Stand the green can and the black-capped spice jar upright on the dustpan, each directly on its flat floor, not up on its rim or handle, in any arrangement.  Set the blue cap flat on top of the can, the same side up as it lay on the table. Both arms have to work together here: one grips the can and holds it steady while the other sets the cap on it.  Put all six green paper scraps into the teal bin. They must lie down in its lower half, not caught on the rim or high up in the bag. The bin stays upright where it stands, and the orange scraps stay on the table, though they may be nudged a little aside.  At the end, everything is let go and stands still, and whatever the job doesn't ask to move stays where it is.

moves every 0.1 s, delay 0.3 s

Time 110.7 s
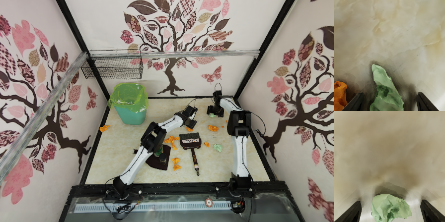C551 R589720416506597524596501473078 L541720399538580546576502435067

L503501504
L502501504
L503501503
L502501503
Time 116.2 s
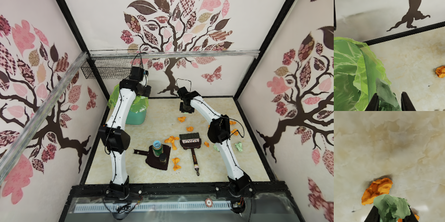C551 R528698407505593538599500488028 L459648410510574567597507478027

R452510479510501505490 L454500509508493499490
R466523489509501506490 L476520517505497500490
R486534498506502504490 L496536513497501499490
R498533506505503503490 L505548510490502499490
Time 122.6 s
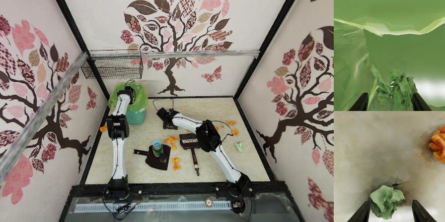C551 R502717388505591542600498492056 L423705410482597517598519495055

R559453513501496503500 L514424516530503488500
R572471520501496503500 L511421516532502490500
R577486515499496502500 L506417511532501493500
R572491508498494502500 L501411508532500496500
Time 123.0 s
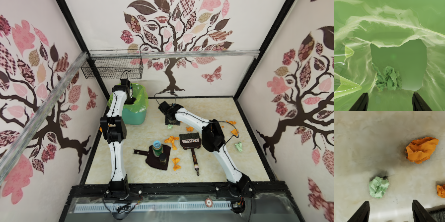C551 R509702388506591541600498492056 L428685413491592538599511495055

R569490499498492503506 L499414496526500497500
R568488494498492503506 L499418486520500497500
R569487488499492504505 L515426484516503497500
R569488485499492504500 L532431484513506496500
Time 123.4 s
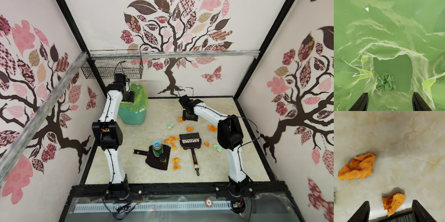C551 R540701393510593536599494488058 L430664412496581559600508496055

R568490477499492504500 L556447491511511496500
R566491473500492504500 L578462496510516496500
R563493466500492505500 L587487493505518496500
R560494462501491505500 L585502489500517496500
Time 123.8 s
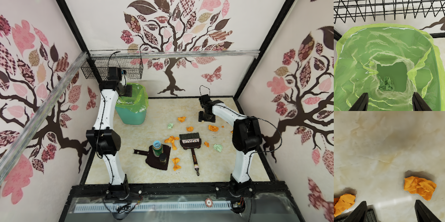C551 R568700388511595529599493487063 L434644408497572569599509495055

R556495455501492505506 L576516484496515497509
R552496450501492505506 L571526480492514498509
R546497443501492506505 L564540476488513500512
R541499438501492506500 L560547474485512502508
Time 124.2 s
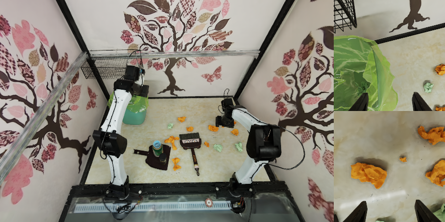C551 R594700375509596525599494486065 L462643404513572568596507474058

R533508449505493504500 L554560476483510504511
R526516463508493502500 L550569478482509505508
R513530488509494501500 L543580486482507506509
R505538509510495499500 L537583493484505506505
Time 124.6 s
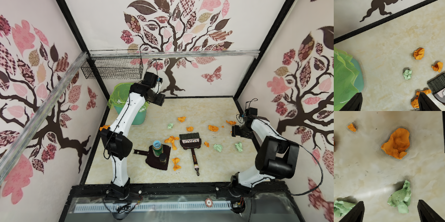C551 R617700352507597522598497481070 L487655392522582553589505456074

R498536518508494500500 L526586504486501506500
R495534515506495501500 L518588512488498505500
R493525511504495502500 L512582519493496503500
R492525500500496502500 L510576521496496501500
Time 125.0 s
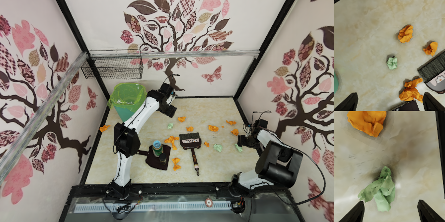C551 R621710346508597524598497481070 L498676386519592535585503447082

R491521494497497502500 L510565519500497499500
R491510496499497502500 L512556519503498497500
R491504498500497502500 L509547514503499497500
R489505495499497503500 L508541511502499497500
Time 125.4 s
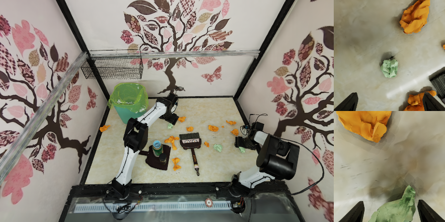C551 R621718348506596526598499483071 L500702389511596524586503448082

R489505496499496503500 L504534504500499498500
R489505496499496504500 L501530498497499500500
R489505496499496504500 L501522497
R489505496499497503500 L502517499
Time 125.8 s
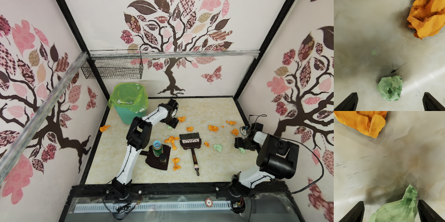C551 R621719347506597525598498482071 L501715391511596524586503449082

R489505496499497503500 L502514500
R489504496499497503500 L503512500
R489505496499496503500 L503512500
R489504496499496503500 L503512500
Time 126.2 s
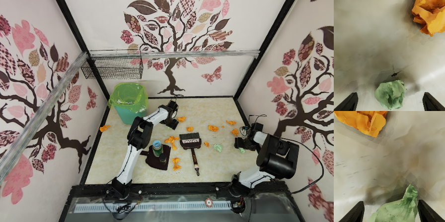C551 R621719347506597525598498483071 L501718390510597523586503449082

R489504496499497503500 L502512500
R489504496499497504500 L502512500
R489505497499497504500 L502511500
R489504497500496504500 L503509500
R489504497500497503500 L503508500
R490504497500497503500 L502508500
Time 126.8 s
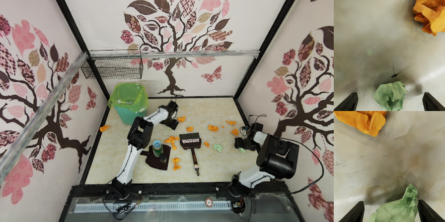C551 R621719347506597525598498482071 L501719390510597523586503449082

R490504497500497503500 L502506499
R490504497500497503500 L502506499
R490504497500497503500 L502506499
R490504497500497503500 L502506499
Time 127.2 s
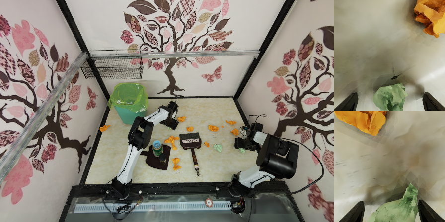C551 R621719347506597524598498482071 L501720390510597523586503449082

R490504497500497503500 L502506499
R490504497500497503500 L501506499
R491503499500497503500 L501506499
R493500501501497502500 L502506499
R495499502501498502500 L502506499
R496499502 L501506499
R496499502 L501506499
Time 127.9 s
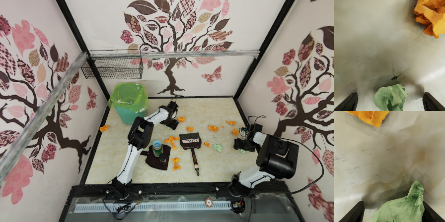C551 R619720346504597523599500483071 L501720390510597523586503449082

R497499502 L502506499
R497499501 L502506499
R497499501 L501506499
R497499501 L501506499
R497499501 L501506499
R497499501 L501506499
R497499501 L501506499
R498499501 L501505499
L501504499
L501502499
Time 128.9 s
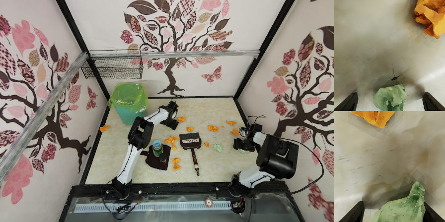C551 R619720346503597524599501484071 L501720390510597523586503449082

L501502499
L500502499
L500502499
L500502499
L500502499
L500502499
L500502499
R500501501500500500460 L500505499499500500460
R500503500499500500460 L499508498499500501460
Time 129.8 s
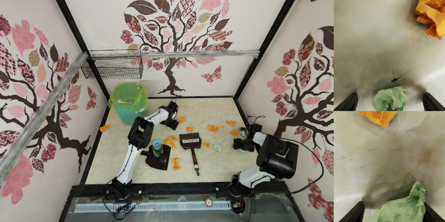C551 R618720346502597524599501485071 L501721390511597523586503450082

R500503501500500500460 L499508499499500501460
R501503501500500500463 L498508498499500501460
R501502501500500500463 L498506497498500501466
R501500500500500499463 L497503496498500502475
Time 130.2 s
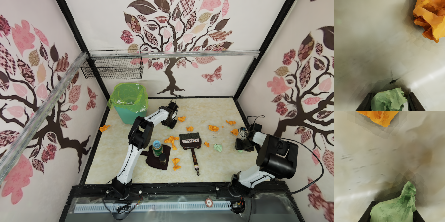C551 R618720346502597524599502485039 L502721391512597523586502450039

R499486496499500500490 L497487496501501500475
R497472492497500501490 L498471497504501498475
R496454491497500501490 L497446494507502496490
R496441492497500501490 L496422494511503494490
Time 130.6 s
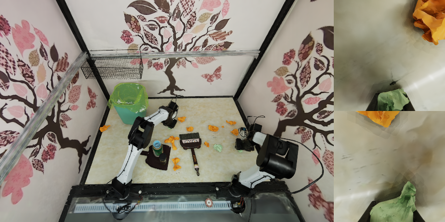C551 R618720346502597523599502485038 L502721391512596524586502450026

R489445509497501499490 L498396497516504491490
R483453524496501498490 L499382500519504490490
R471472548499502497490 L497383499518504490490
R466487564502504496490 L493391496517504492490
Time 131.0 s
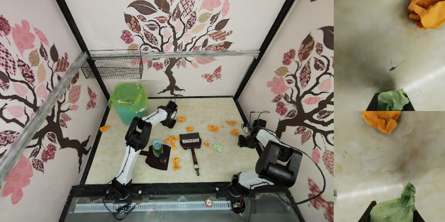C551 R618706346502597524599501486038 L501713388514596526586501449026

R457501562501506496490 L489394499517502492490
R452504557501507496490 L483393502518500492490
R448500552503508496490 L472392511519496491490
R446499549505508496471 L462394517520493491490
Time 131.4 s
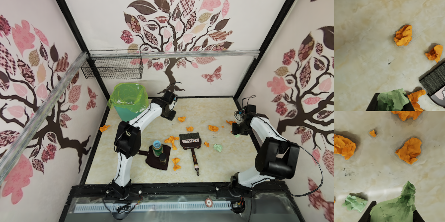C551 R605696363502597525600499493038 L501684388524588540585502447026

R442499543505508496473 L448407523519489493490
R440501538505508496473 L438420525517487494490
R437501532505508497473 L428435523515485496490
R435501528505508497490 L423444521513485498490
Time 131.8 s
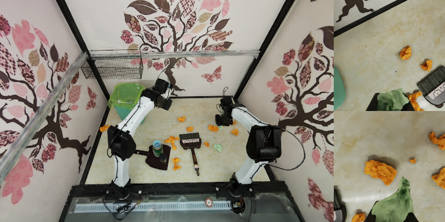C551 R584697379504596527600497495028 L495659394528579555588503452025

R434501523506509498490 L419455516511485500490
R433501519506509498490 L418458512510485500490
R432502512506508498490 L417467507508485501490
R432502509507508498490 L417470503507485502490
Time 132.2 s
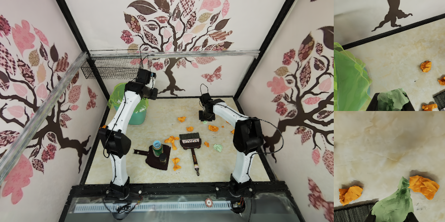C551 R558697389504595531600497496028 L472647404518573566595503470025

R433503503507508499490 L424480506508487502490
R433503500507508499490 L431489511508488503490
R437508498507508500490 L456513516504493503490
R439512497508508501490 L478532521501497502490
